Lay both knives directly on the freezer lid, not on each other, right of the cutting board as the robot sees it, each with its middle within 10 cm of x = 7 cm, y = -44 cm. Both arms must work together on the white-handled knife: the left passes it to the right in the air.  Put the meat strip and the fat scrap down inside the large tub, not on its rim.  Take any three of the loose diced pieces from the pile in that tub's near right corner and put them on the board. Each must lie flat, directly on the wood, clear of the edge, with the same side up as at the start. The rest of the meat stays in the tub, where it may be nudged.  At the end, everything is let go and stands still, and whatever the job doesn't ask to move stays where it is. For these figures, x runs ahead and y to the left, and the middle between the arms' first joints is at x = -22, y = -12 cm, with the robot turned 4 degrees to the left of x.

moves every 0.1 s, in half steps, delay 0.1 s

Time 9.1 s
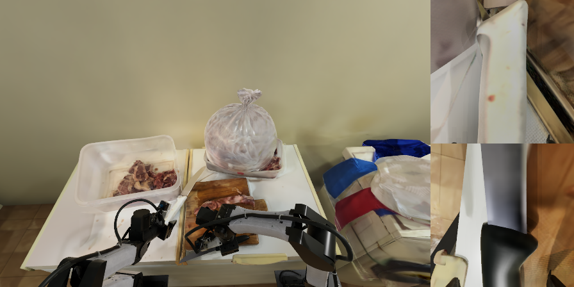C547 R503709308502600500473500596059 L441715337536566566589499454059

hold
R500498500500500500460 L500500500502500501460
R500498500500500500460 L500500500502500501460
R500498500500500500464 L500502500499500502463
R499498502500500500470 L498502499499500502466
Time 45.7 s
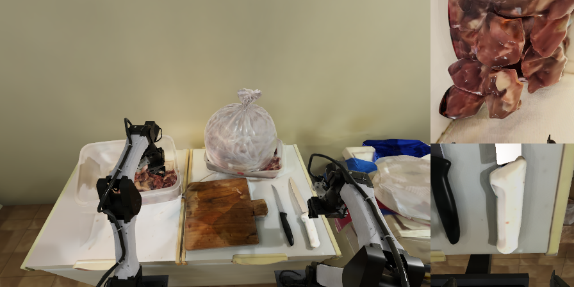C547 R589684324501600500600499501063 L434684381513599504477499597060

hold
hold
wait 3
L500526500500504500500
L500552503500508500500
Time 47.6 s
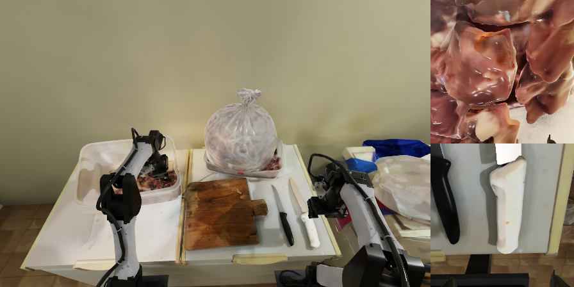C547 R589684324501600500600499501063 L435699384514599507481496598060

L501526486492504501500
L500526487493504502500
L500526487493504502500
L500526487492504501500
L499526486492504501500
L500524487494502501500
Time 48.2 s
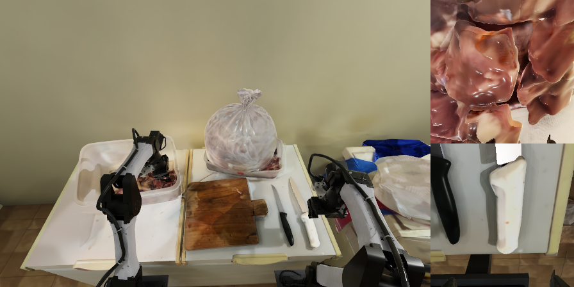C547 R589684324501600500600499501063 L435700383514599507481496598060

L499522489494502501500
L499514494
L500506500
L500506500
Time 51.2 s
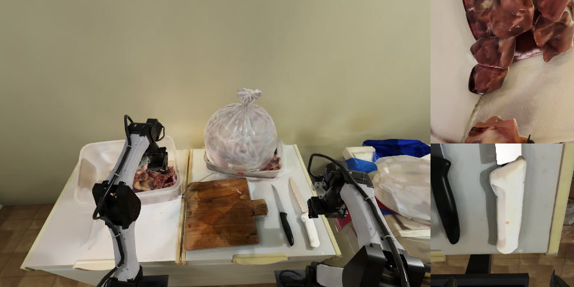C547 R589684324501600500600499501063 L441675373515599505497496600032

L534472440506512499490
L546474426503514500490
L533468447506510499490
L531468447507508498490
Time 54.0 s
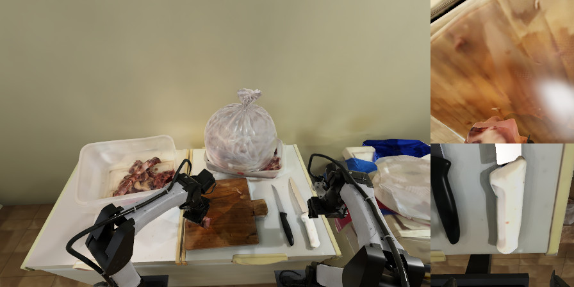C547 R589684324501600500600499501063 L479698328514599495545498589031

L492534501499502502490
L492528501
L492522501
L492520501
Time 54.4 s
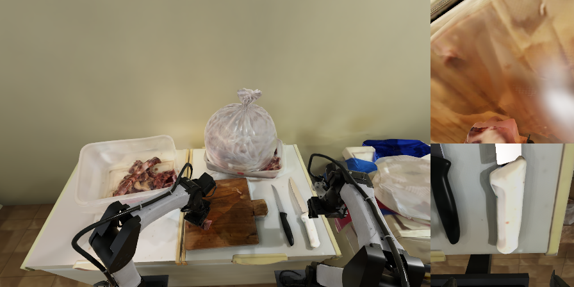C547 R589684324501600500600499501063 L479703328514599494547499588031

L492520501
L492520501
L492520501
L492514501
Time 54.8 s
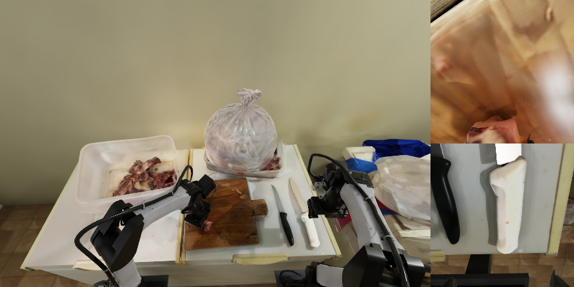C547 R589684324501600500600499501063 L479707328514599494547499588031

L492508501
L492504501
L493502502
L493502502
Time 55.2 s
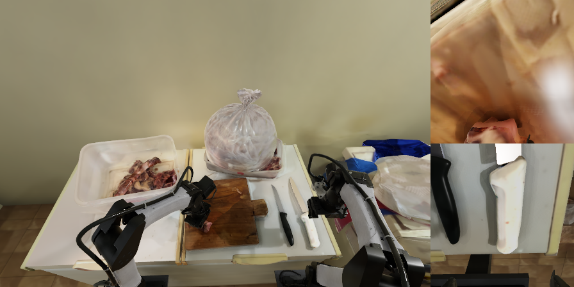C547 R589684324501600500600499501063 L479708328514599494547499588031

L493500502
L496500502
hold
L497498500
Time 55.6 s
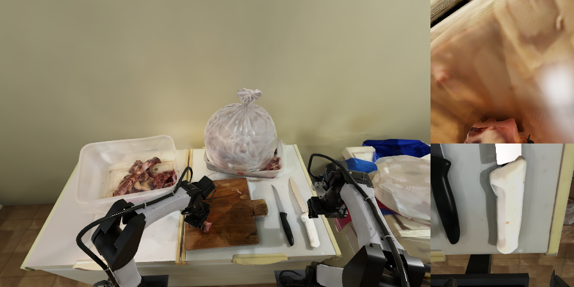C547 R589684324501600500600499501063 L479708328514599494547499589031

L497496500
L499496502
L499496502
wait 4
L502496501503500500531
L500496503503500500531
L500498500502500501524
hold
hold
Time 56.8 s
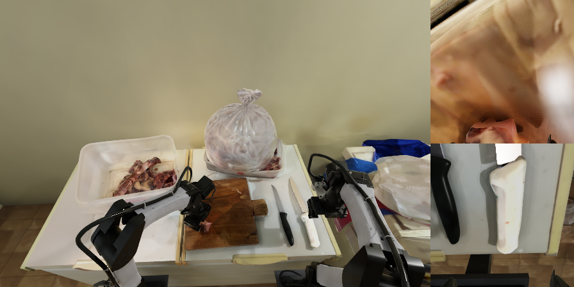C547 R589684324501600500600499501063 L478708328514599494546499589060

hold
L500472500
L497446500
L510416513507504504500
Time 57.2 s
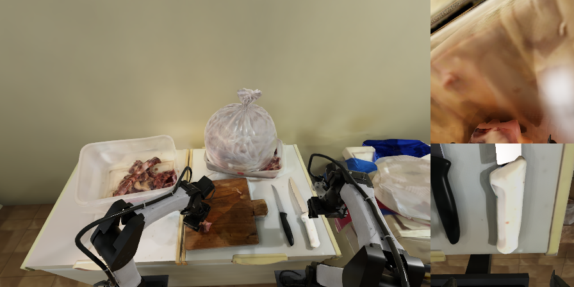C547 R589684324501600500600499501063 L477707327512599493546501589060

L527398533515508507500
L542428540523514516500
L555470540526518524500
L554508535525520536500
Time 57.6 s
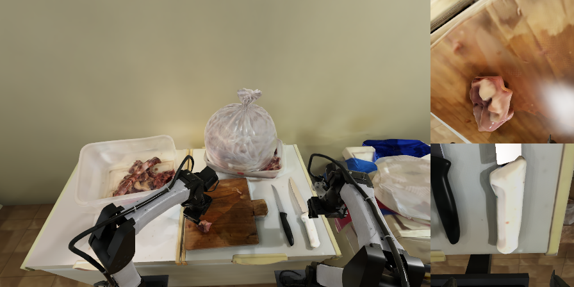C547 R589684324501600500600499501063 L480693330507600500550497586060

L549522535524518540500
L548516540529516540500
L550510544532516537500
L550510544535516536500
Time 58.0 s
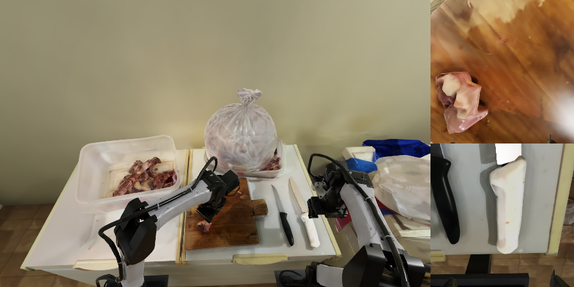C547 R589684324501600500600499501063 L489694334489599512562497579060

L550512544535516536500
L549512541538516536500
L551512542539516535500
L551512542539516535500
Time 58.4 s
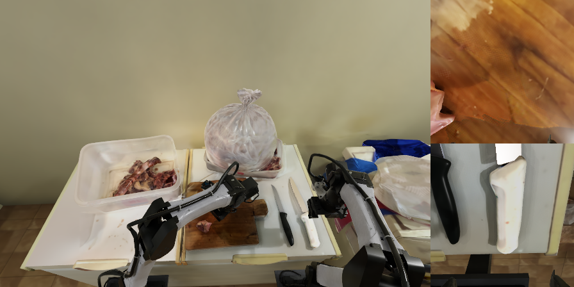C547 R589684324501600500600499501063 L497695339475592529570496571060

L552510543540518533500
L554510542541518532500
L553510539541518532500
L553510539543520530500
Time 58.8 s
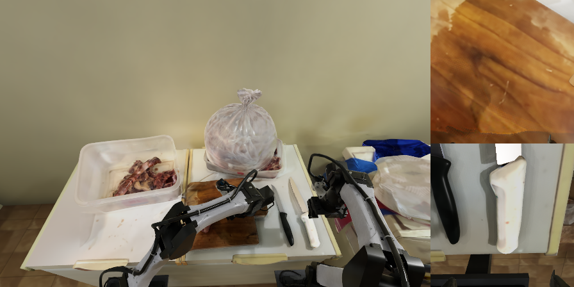C547 R589684324501600500600499501063 L506697344466581548577495563060

L553510539544520531500
L550508536543518530500
L547506531538518526500
L541506526533516522500
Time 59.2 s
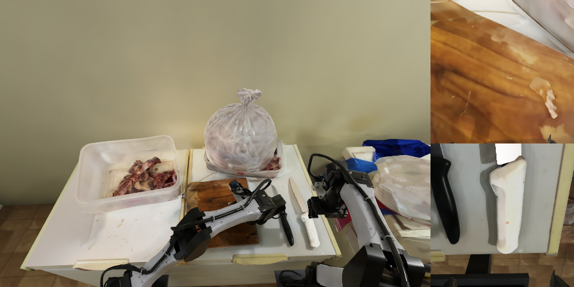C547 R589684324501600500600499501063 L514698349462565566583493555060

L527504517523512516500
L526506516520510514500
L525510513518510512500
L529516511517510514500
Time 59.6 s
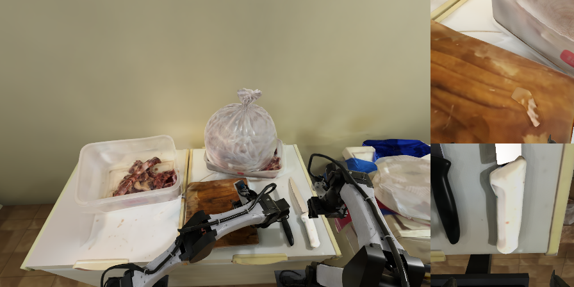C547 R589684324501600500600499501063 L517697352462554575586492550060

L528518507516510516500
L529518506515510513500
L528516507515510513500
L525514505512508510500
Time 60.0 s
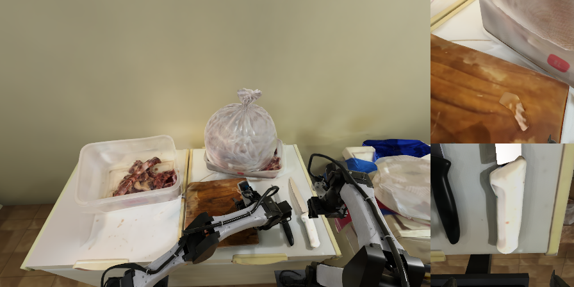C547 R589684324501600500600499501063 L519697354462547580588492547060

L519516502510506510500
L516518500506506508500
L514518499505504507500
L511520496502504507500
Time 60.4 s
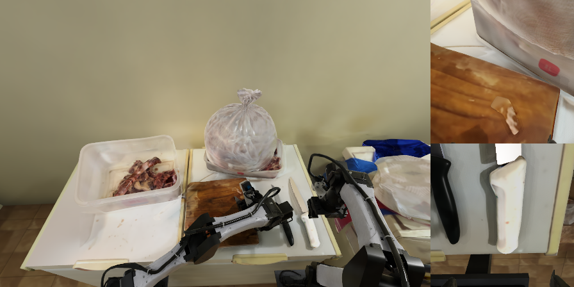C547 R589684324501600500600499501063 L521697355463544582589491545060

L509520495502504507500
L508518494501504506500
L505512497
L500508500
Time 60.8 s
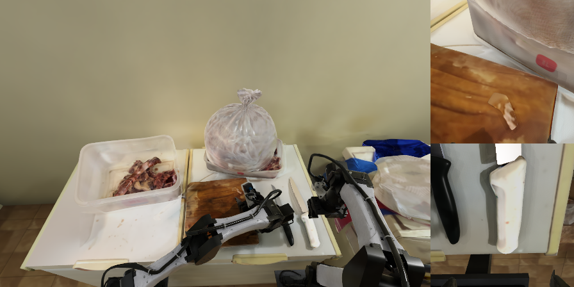C547 R589684324501600500600499501063 L522698354463542583590493543060

L499508502
L499504502
L497504500
L497504500
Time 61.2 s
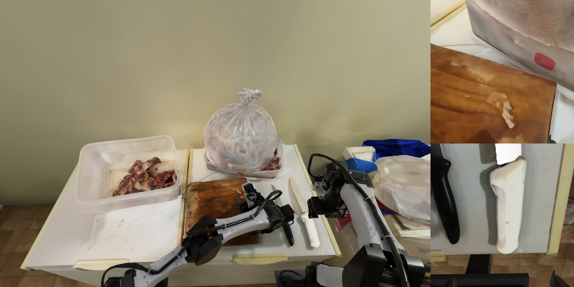C547 R589684324501600500600499501063 L523699354464542583590493543060

L497504500
L497504500
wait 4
L493516518499500504500
L486532535498500509500
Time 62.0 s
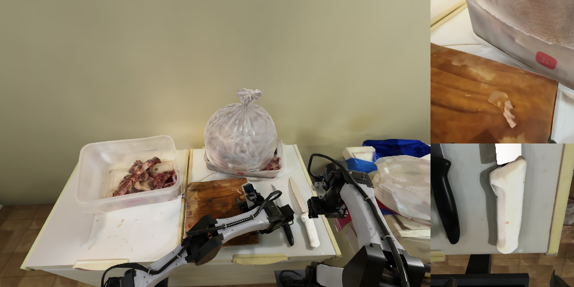C547 R589684324501600500600499501063 L523700354464542583590493543060

L476538545497500513500
L469536550497498516500
L470528543497498516500
L479518535498500512500
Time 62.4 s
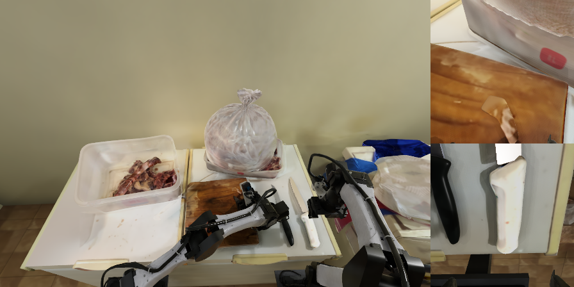C547 R589684324501600500600499501063 L520706361462541583590496543060

L487512523497502510500
L486508520498502509500
L489504520
L486500520
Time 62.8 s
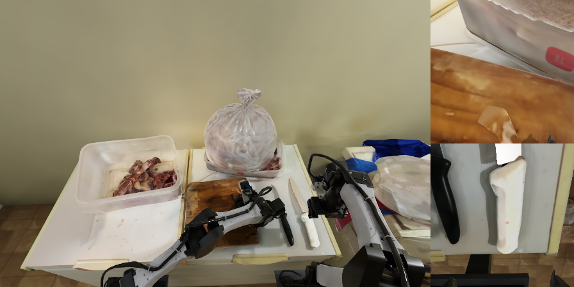C547 R589684324501600500600499501063 L519710364461540583591499542060

L488494521
L485496521
L485498521
L484500516493498499500
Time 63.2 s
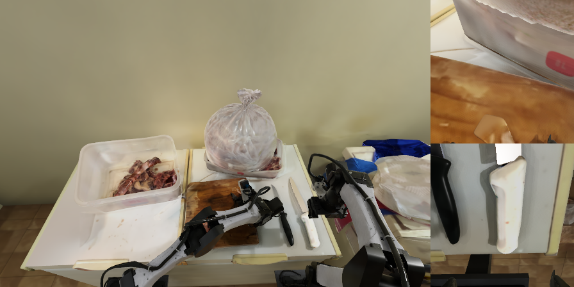C547 R589684324501600500600499501063 L518710366461537584591500542060

L485500511491498498500
L488500508491498498500
L491500505491498498500
L492500506493498496500
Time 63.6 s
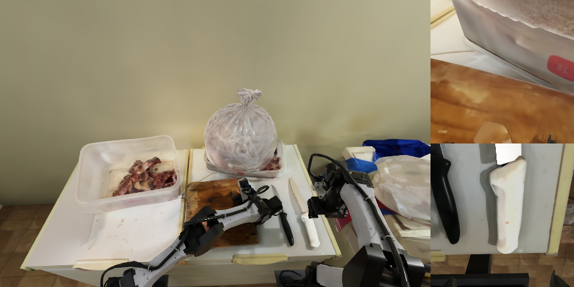C547 R589684324501600500600499501063 L518710367461537584591500542060

L492500506493498496500
L492500506493500496500
L496498505494500495500
L497498500494500498500
hold
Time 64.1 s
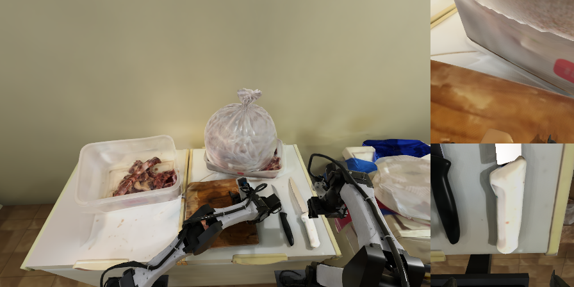C547 R589684324501600500600499501063 L516710369460539583590501543060

L505498497
L505496497
L504496498
L504496498
L504496498
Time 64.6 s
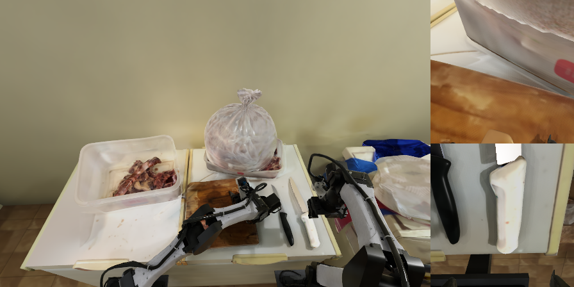C547 R589684324501600500600499501063 L516710369460540583590501543060

L504496498
L504496498
L504500498501500498460
L504502498501500498460
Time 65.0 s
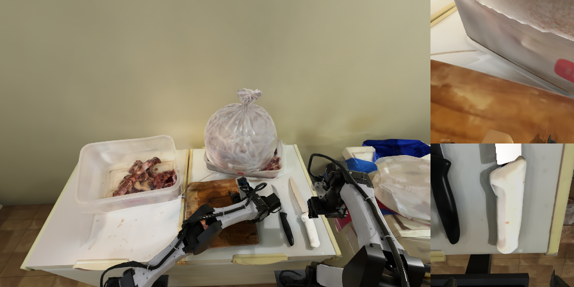C547 R589684324501600500600499501063 L516710369460540583590501543050

L504502501503500497461
L504502501503500497476
L504502501501500498477
L503502500501500498478
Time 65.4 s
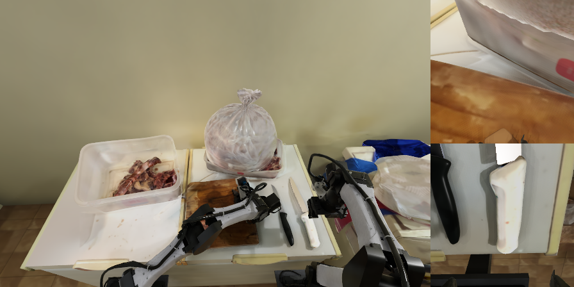C547 R589684324501600500600499501063 L516710369460540582590502543023

L504502501503500497478
hold
hold
hold
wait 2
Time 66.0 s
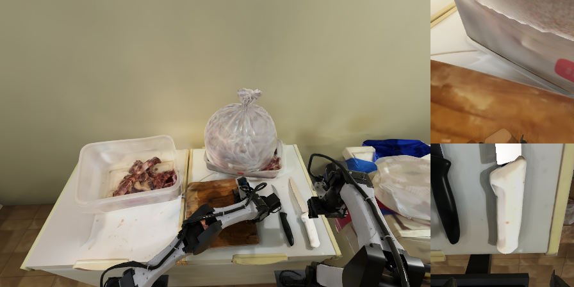C547 R589684324501600500600499501063 L516710369460540583590501543022

hold
L499504502
L498504499
L498504499
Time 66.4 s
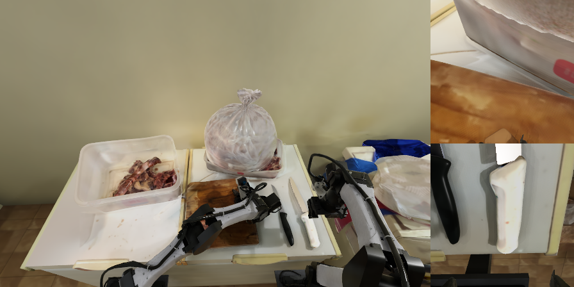C547 R589684324501600500600499501063 L516710369461540583590501543022

L498504499
L504484483
L512462466
L504424454499494494490
L500390450504490485490
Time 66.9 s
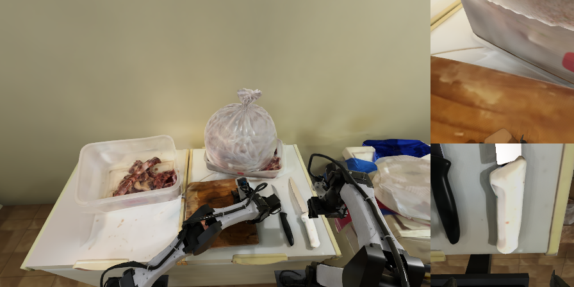C547 R589684324501600500600499501063 L515709365458543580590507543022

L471374463508482478490
L447360479510474469490
L428348493512470463490
L416350498513470462490
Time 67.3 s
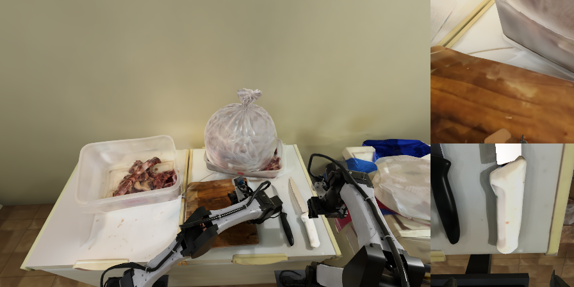C547 R589684324501600500600499501063 L509696357453549573586509550022

L407382503509472471490
L407414506502474481490
L411436504499478489490
L439456504502486494490
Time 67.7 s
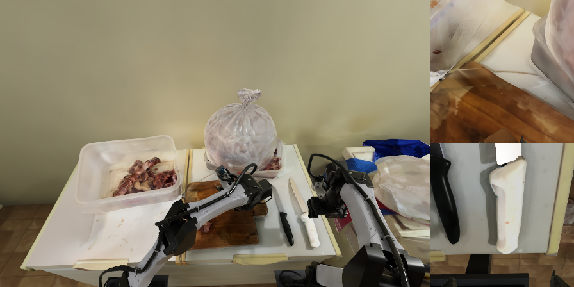C547 R589684324501600500600499501063 L495681357450557565578496563022

L437458507502488494490
L426458508499486494490
L412456513498484493490
L433456515502488494490
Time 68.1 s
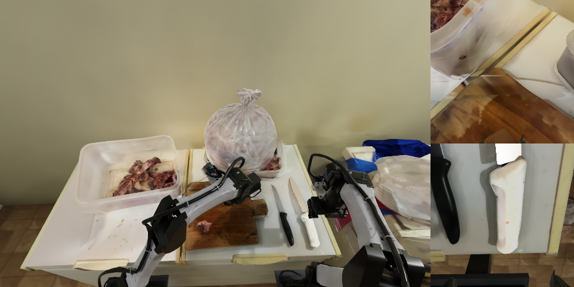C547 R589684324501600500600499501063 L484679357446562557571498570022

L433462515500490497490
L428470515498492499490
L414474517496490499490
L430468515499492502490
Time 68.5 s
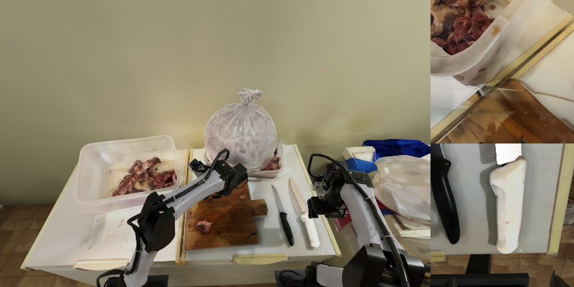C547 R589684324501600500600499501063 L473678359444567549565498576022

L432466514497494500490
L429472514497492497490
L415472515495490496490
L432468514500492500490
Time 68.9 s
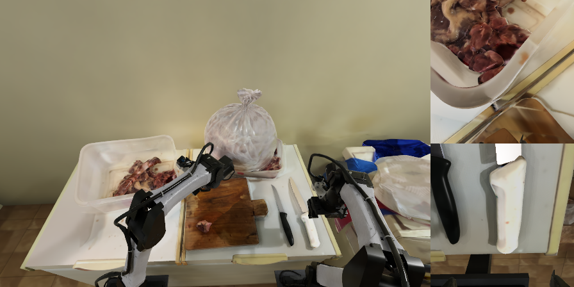C547 R589684324501600500600499501063 L462678361443572541559500581022

L433470512500494500490
L427474513498492499490
L410474514497490497490
L427472513500492500490
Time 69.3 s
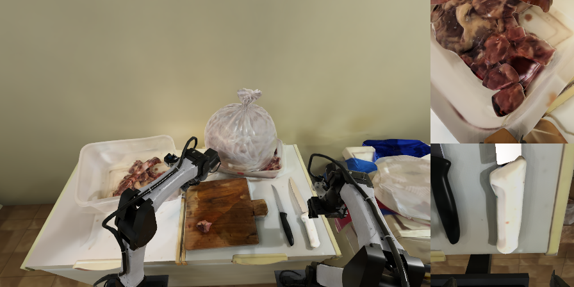C547 R589684324501600500600499501063 L451678363444576533552501585022

L431472511500494500490
L427474513498492499490
L410474514498490496490
L429474511500492500490
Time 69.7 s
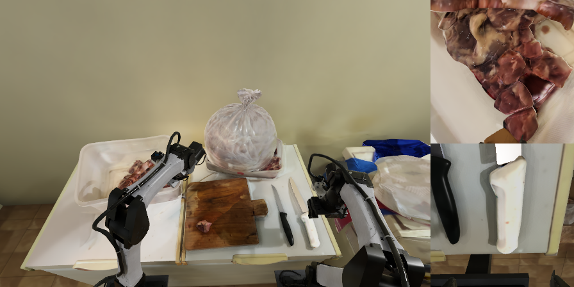C547 R589684324501600500600499501063 L440678366445579526545502589022

L431472508500494500490
L428474508500494497490
L412474513501490496490
L428472508503492500490
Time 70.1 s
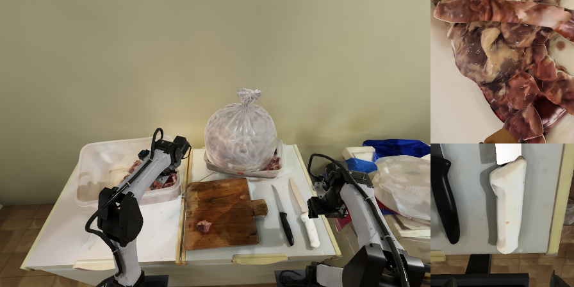C547 R589684324501600500600499501063 L429678368448583520539502592022

L434472508500494500490
L429472511501492498490
L412470518501488496490
L431468518503492500490
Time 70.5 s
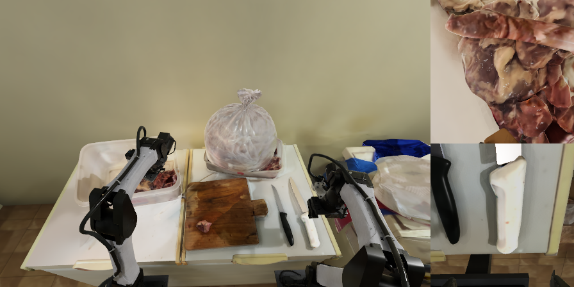C547 R589684324501600500600499501063 L418678368451586514532503595022

L435482519501492498490
L433502518498490496490
L418510521497486495490
L430536515495484493490
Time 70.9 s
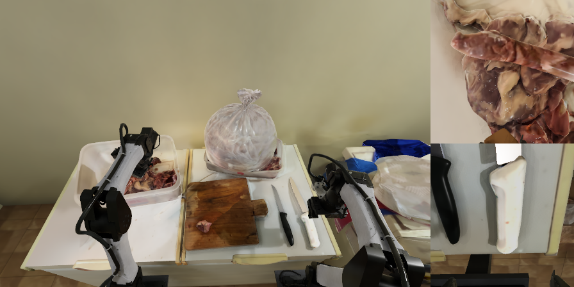C547 R589684324501600500600499501063 L407677371455589511524500597022

L457556514497486495490
L477566509497488495490
L487550497493492499490
L488546495493494502490
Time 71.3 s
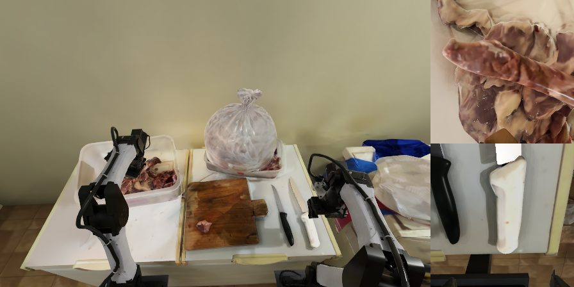C547 R589684324501600500600499501063 L401685373461592507517499599022

L485540496498494506490
L484542494496494507490
L484536492495494506490
L484528494496494507490
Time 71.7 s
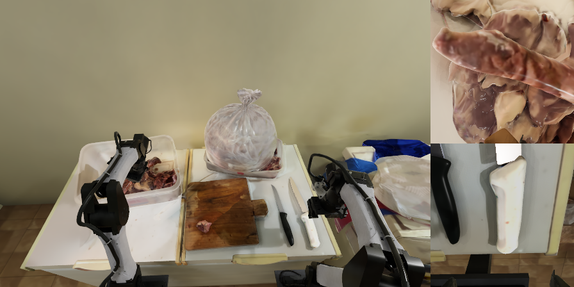C547 R589684324501600500600499501063 L401692373463592506516499599022

L483526496496496507490
L484526494495496509490
L484524494495496509490
L484524494495496509490
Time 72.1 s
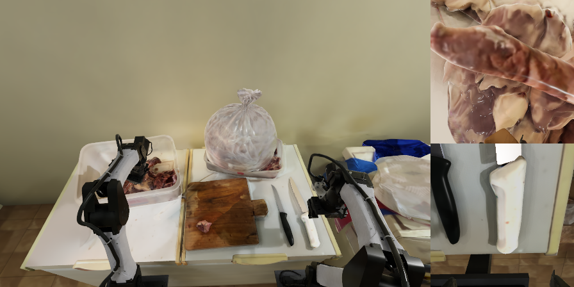C547 R589684324501600500600499501063 L401695373463593506515499599022

L483524496495496509490
L483518496495496509490
L484514494495496509490
L484508494497498510490
